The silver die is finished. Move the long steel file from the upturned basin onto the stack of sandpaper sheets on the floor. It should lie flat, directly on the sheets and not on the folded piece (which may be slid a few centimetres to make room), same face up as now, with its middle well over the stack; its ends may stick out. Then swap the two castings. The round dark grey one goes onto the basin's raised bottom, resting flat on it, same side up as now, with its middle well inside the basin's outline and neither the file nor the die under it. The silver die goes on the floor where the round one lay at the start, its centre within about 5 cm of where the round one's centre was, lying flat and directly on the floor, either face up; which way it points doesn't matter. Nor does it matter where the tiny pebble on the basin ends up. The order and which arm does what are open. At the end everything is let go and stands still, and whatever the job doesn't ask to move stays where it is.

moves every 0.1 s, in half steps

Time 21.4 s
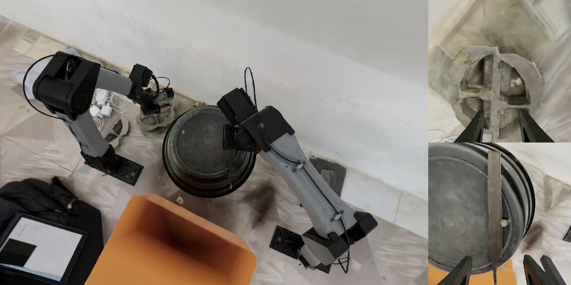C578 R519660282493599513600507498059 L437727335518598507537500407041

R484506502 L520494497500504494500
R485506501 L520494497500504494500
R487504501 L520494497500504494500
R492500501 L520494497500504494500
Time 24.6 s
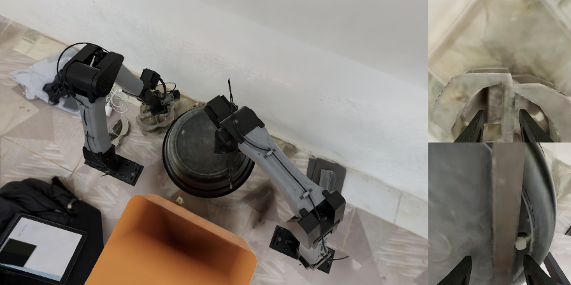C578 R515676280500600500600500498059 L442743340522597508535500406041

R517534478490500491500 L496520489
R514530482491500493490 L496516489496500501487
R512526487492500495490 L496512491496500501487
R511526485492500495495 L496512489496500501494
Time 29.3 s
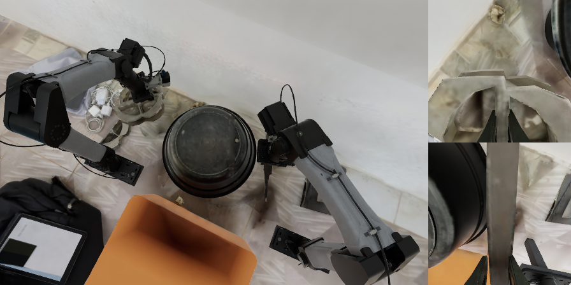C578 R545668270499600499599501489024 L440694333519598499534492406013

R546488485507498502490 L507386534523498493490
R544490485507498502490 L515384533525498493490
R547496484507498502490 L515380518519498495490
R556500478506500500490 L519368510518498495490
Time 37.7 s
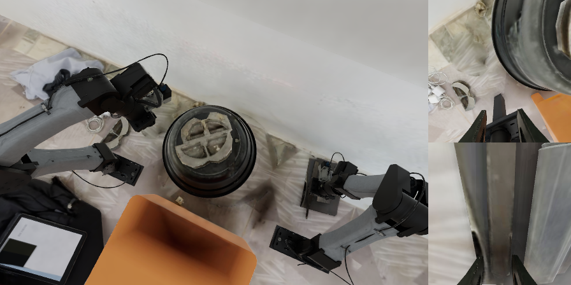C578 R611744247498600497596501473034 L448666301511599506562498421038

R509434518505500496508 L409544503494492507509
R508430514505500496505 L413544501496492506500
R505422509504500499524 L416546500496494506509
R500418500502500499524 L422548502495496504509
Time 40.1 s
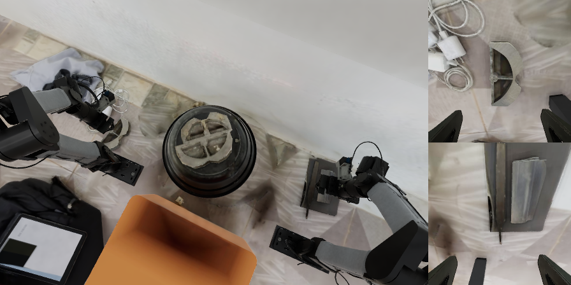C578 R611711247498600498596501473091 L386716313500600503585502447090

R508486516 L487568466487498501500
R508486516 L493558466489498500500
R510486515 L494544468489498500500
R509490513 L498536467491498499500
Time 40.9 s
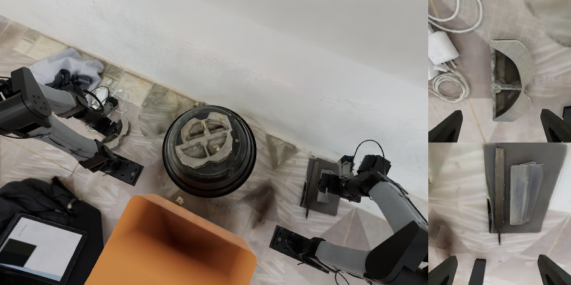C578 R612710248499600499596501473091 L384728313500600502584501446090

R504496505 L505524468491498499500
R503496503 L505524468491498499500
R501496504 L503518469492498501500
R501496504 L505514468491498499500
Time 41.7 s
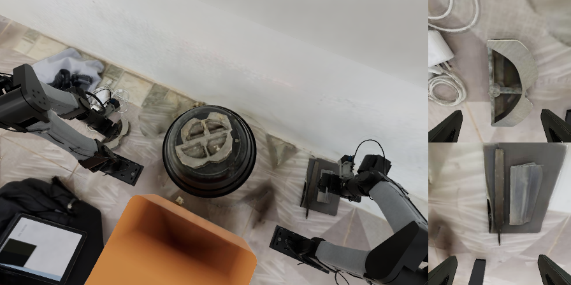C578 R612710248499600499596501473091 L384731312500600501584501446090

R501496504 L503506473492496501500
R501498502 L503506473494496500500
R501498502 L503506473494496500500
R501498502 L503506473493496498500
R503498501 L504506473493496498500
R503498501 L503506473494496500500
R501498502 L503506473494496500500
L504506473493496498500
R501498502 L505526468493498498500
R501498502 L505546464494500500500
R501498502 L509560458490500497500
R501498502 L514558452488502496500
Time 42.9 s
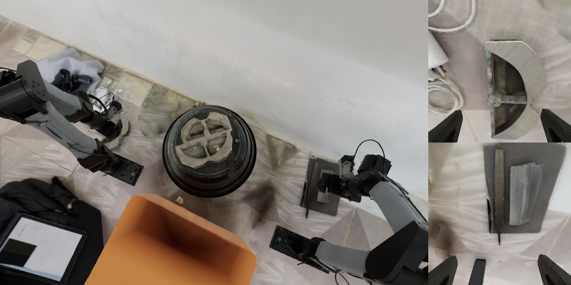C578 R612710248499600499596501473091 L384736312499600503584502446090

R503498501 L510542460489500498500
R503498501 L509534462491500499500
L505530468491498499500
L507526467491498499500
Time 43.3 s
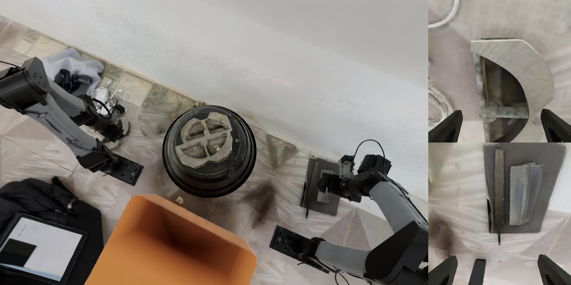C578 R612710248499600499596501473091 L385743311500600501583501445090

R501498502 L506522470491498499500
R501498502 L501518476494498500500
L501518476494498500500
L500516478494498500500
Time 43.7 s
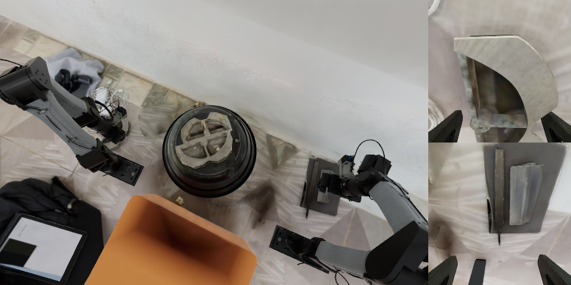C578 R612709248499600499596501473091 L385746309500600500583500445090

L499516481494498500493
L498518484496498501493
L495512487496498501487
L496506484496498501490
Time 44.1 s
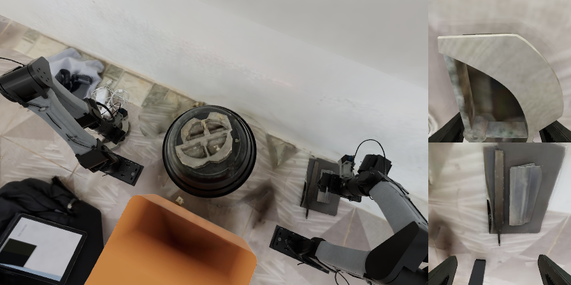C578 R612709248499600499596500473091 L386749309501600500583499444076

L497502486496498501495
L496502484
L496502484
L496502484
L496502484496496501460
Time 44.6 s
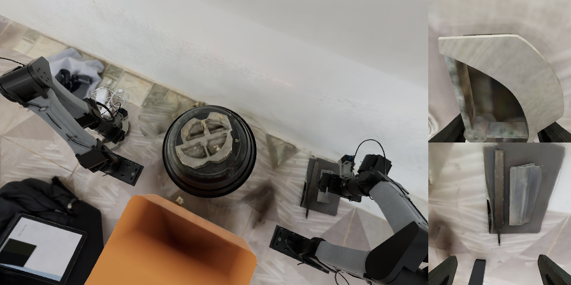C578 R612709248499600499596500473091 L386749309501600500583499444070

L496502484496496501460
L496502484496496501460
L496502484496496501460
L496502484496496501460
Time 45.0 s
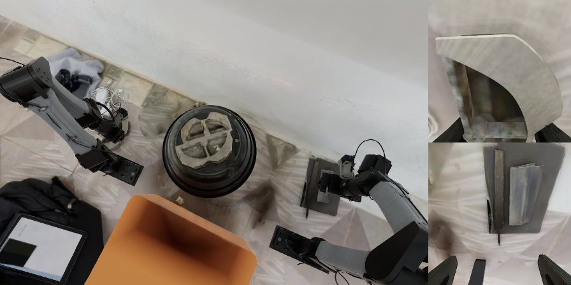C578 R612709248499600499596500473091 L386749309501600500583499444067

L496502484496496501490
L496502484496496501490
L496502484496496501490
L497502486496496501490
L497502486496496501490
L497502486496496501490
L497502486496496501490
L497502486496496501490
L497502486
L497502486
L497502486
L497502486
L497502486
L498480488
L499458492
L503424501
L503396518504498505490
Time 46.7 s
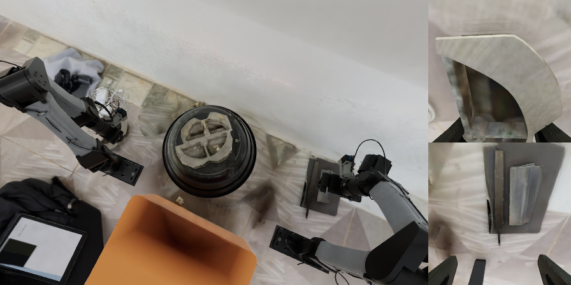C578 R612709248499600499596500473091 L387742307503600495583495445067

L523414538507496508490
L547442549509498507490
L560466544505494502490
L564476544503490501490
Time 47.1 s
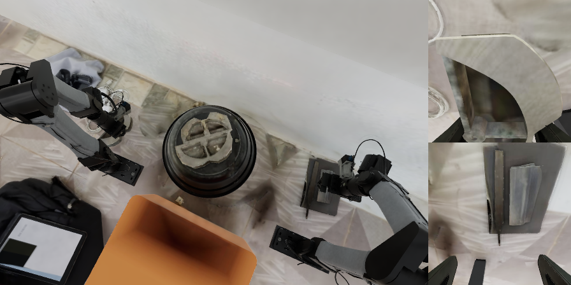C578 R612709248499600499596500473091 L394734311501600494581496441067

L563480559508488503490
L563482568510488503490
L565486563507486502490
L570490554504486500490
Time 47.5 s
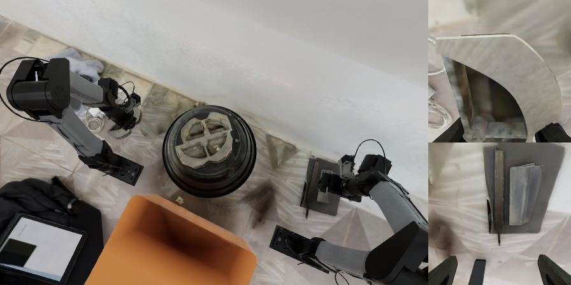C578 R612709248499600499596500473091 L404732319499600498581499441067

L570494548503486501490
L571494546500486500490
L574494547500486500490
L573492549503488501490
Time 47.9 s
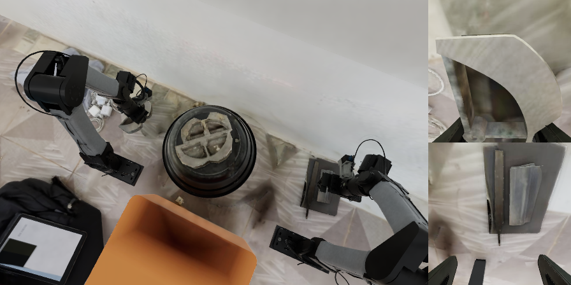C578 R612709248499600499596500473091 L415733326499600497582499442067

L573498551504490500490
L573504551502490499490
L568506544502490499490
L551530532502490499490
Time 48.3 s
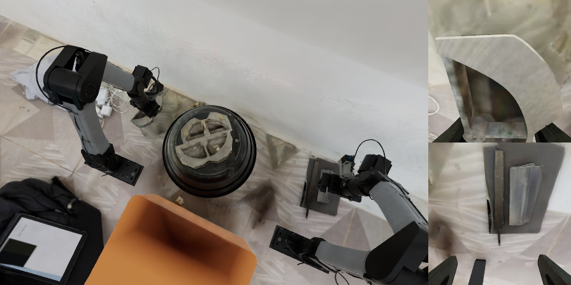C578 R612709248499600499596500473091 L428735334499600498582500443067

L536554521502492499490
L523566510500494500490
L513562501
L511554500
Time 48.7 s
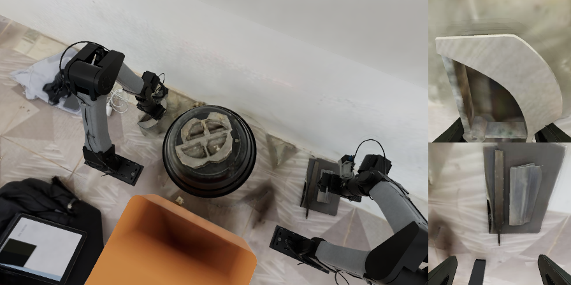C578 R612709248499600499596500473091 L430747334498600496584499445067

L508530505
L508510505
L506506500498498501526
L506506500498498501526
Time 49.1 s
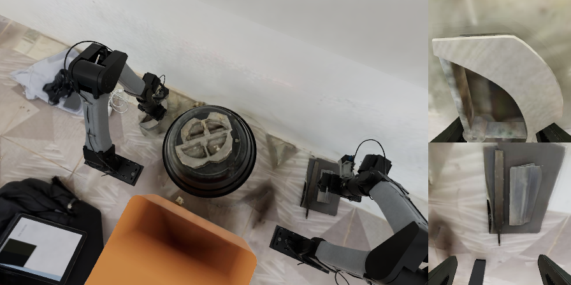C578 R612709248499600499596500473091 L430749335499600498584500445081

L506506500500498500521
L506502498
L506502498
L505502496
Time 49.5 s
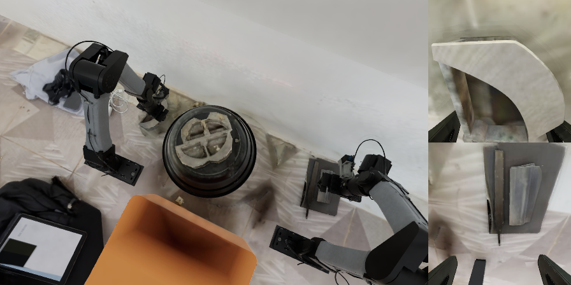C578 R612709248499600499596500473091 L430749336499600498584500445091

L504482494
L504462494
L504436494
L507412502
L503398492506498498500
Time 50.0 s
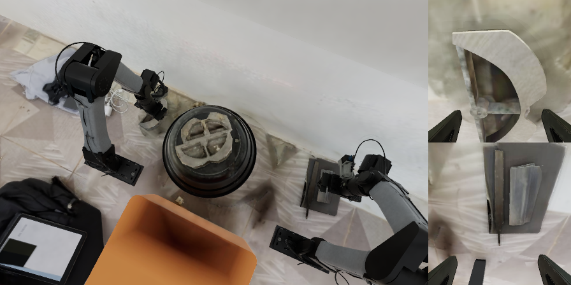C578 R612709248499600499596500473091 L430743335498600496584499445091

L498394477
L489392461
L488392457
L489406461
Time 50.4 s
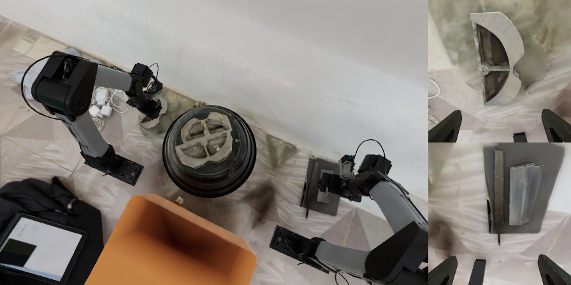C578 R612709248499600499596500473091 L428724330498600497584500445091

L490422468
L493454477
L495478482
L497492486
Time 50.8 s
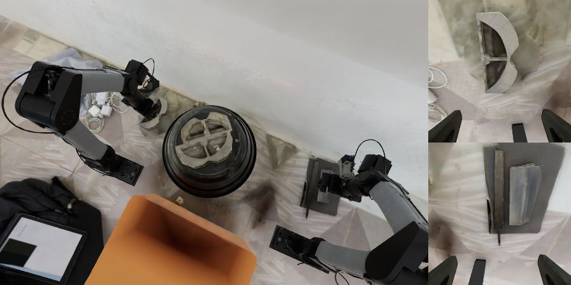C578 R612709248499600499596500473091 L428717328499600499584500445091

L496494484
L498494484
L498494484
L496494484
L496494484
L496494484
L496494484
L496494484
L498494484
L498494484
L498494490
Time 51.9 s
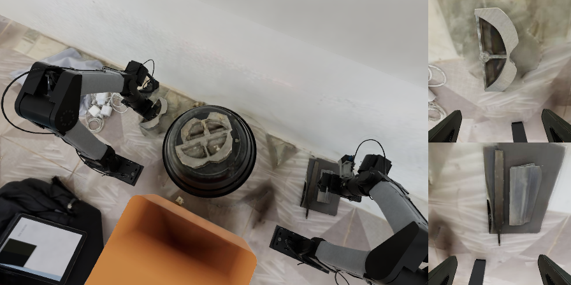C578 R612709248499600499596500473091 L427717327499600498584500445091

L499494492
L499492492
L500494496
L500496496
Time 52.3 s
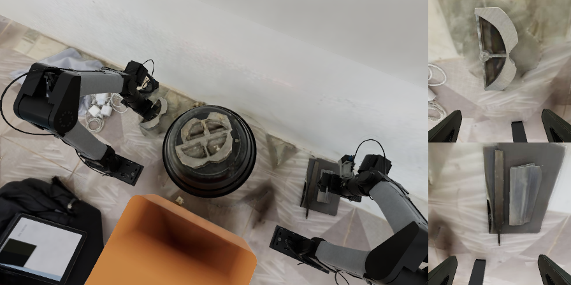C578 R612709248499600499596500473091 L427716327499600498584500446091

L500496496
L500496496
L500496496
L500496496
L500496496
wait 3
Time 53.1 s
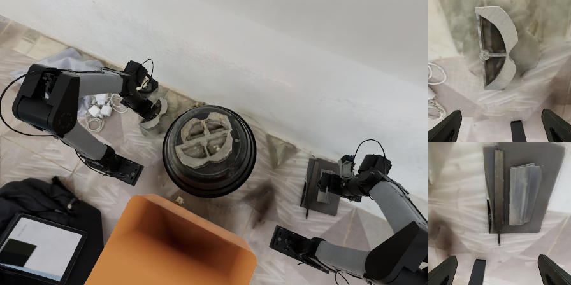C578 R612709248499600499596500473091 L427716326499600498584500446091

hold
hold
hold
hold
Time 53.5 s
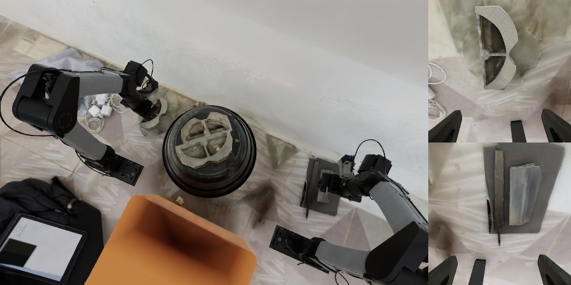C578 R612709248499600499596500473091 L427716326499600498584500446091

hold
hold
hold
hold
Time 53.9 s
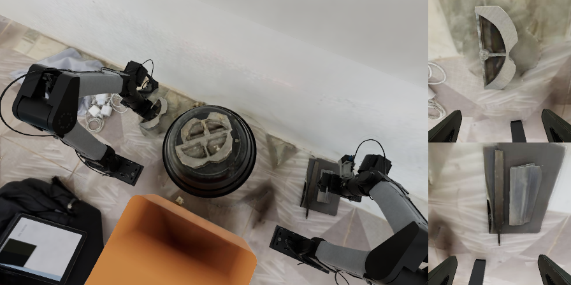C578 R612709248499600499596500473091 L427716326499600498584500446091

hold
hold
hold
hold
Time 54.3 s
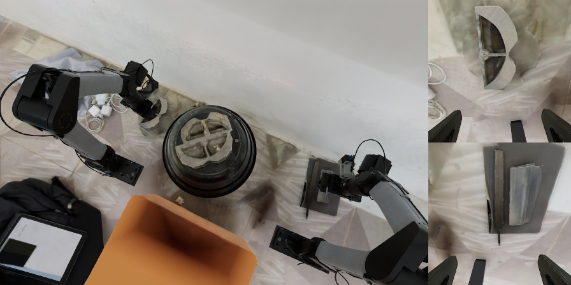C578 R612709248499600499596500473091 L427716326499600498584500446091

done
